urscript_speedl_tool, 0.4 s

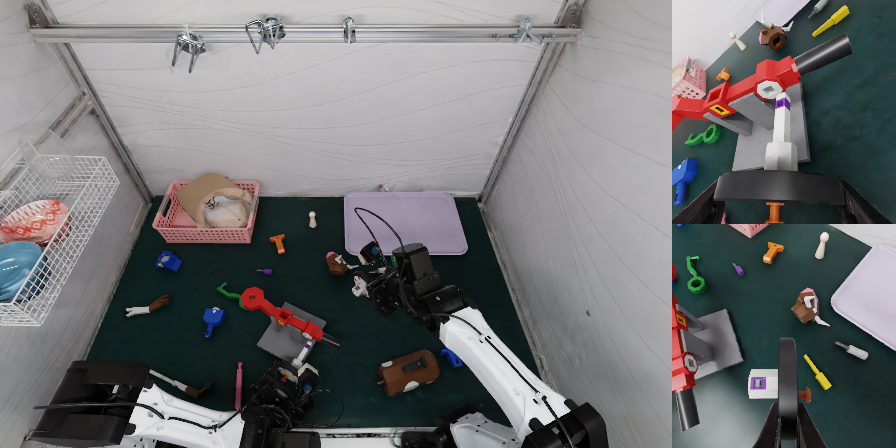R 84 713 417, -44 71 55, 77 -2 64, 12. L -100 818 255, 16 44 88, 76 51 -40, 76. Camera 900, 0 76 65, 100 0 0

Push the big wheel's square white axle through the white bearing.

speedl(in_tool([0.000, 0.000, 0.000, 0.00, 0.00, 0.00]), a=5) # right
rq_move(255) # right
speedl(in_tool([0.002, 0.001, 0.001, -0.01, 0.00, -0.02]), a=5) # left
rq_move(158) # left
